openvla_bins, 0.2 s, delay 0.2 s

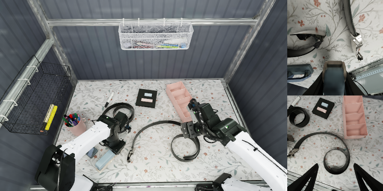R 225 148 770, -17 12 98, 96 -22 19, 87. L -143 282 831, 0 68 73, 80 44 -41, 40. Camera 898, -1 -62 -78

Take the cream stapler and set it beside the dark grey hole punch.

128 128 128 128 127 128 239 128 134 134 129 129 128 0
